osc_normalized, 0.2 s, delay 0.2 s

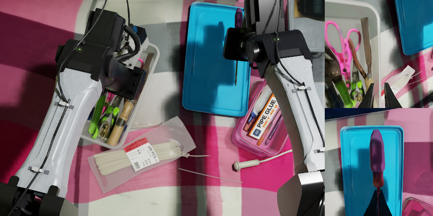R 499 -145 95, 36 8 -93, -8 -99 -11, 3. L 391 94 111, 3 -32 -95, -35 -89 29, 18. Camera 227 27 861, 15 0 -99, 2 -100 0

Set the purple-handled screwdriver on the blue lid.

[-0.003, -0.003, -0.138, 0.009, 0.003, 0.003, 1.00, -0.003, -0.001, -0.002, -0.005, 0.007, 0.003, 0.64]
